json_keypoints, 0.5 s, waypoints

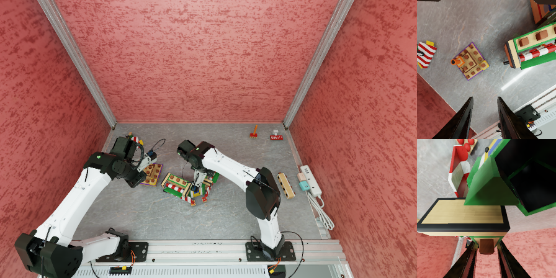R 320 -44 133, 38 -19 -91, 42 91 -1, 31. L 248 239 192, 32 -9 -94, -69 -70 -17, 41. Camera -122 -36 893, 63 -1 -77, -1 -100 1
{"right": {"points": [274.3, -21.5, 241.8, 308.9, -67.0, 133.2, 330.4, -20.8, 132.6]}, "left": {"points": [209.6, 249.7, 305.4, 227.3, 217.4, 187.2, 269.2, 260.3, 197.4]}}

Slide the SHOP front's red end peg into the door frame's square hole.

{"right": {"points": [273.6, -22.1, 237.6, 310.8, -61.8, 129.0, 326.8, -27.4, 128.5]}, "left": {"points": [209.4, 249.7, 305.3, 227.6, 217.8, 187.2, 268.7, 259.9, 197.2]}}
